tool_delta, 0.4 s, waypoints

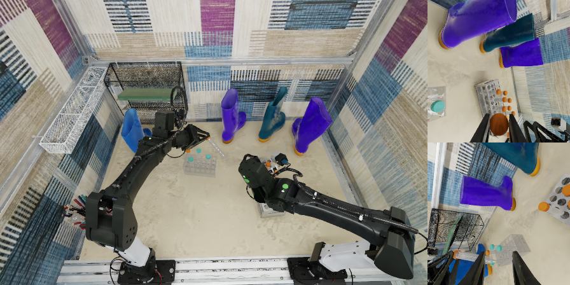R 124 639 428, -7 41 91, 46 82 -34, 32. L -39 620 527, 79 42 46, 53 -83 -16, 20. Camera 889, -1 78 62, 100 1 0

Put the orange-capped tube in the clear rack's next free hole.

R525525529456532463501 L529480484516508557494
